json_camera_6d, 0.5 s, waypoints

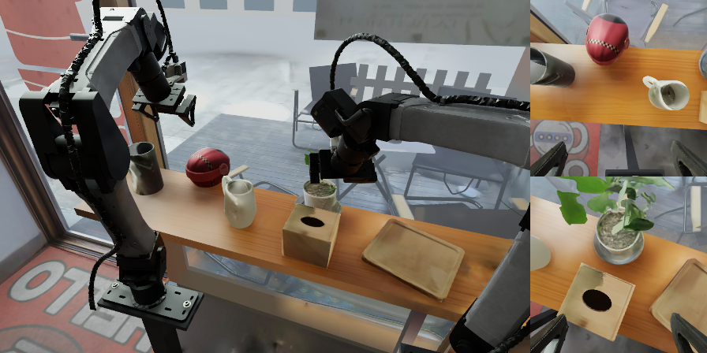R 162 7 693, 0 39 92, 100 -1 0, 93. L -222 -137 729, 11 50 86, 96 16 -22, 93. Camera 597, 0 -84 -54
{"right": {"position": [0.162, 0.007, 0.693], "rotation": [-0.010, -0.921, 0.389, 1.000, -0.010, 0.003], "gripper": 0.093}, "left": {"position": [-0.222, -0.137, 0.729], "rotation": [0.246, -0.849, 0.467, 0.963, 0.161, -0.216], "gripper": 0.093}}

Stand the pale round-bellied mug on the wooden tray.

{"right": {"position": [-0.033, 0.009, 0.774], "rotation": [-0.100, -0.970, 0.222, 0.991, -0.076, 0.114], "gripper": 0.093}, "left": {"position": [-0.222, -0.137, 0.729], "rotation": [0.246, -0.849, 0.467, 0.963, 0.161, -0.216], "gripper": 0.093}}
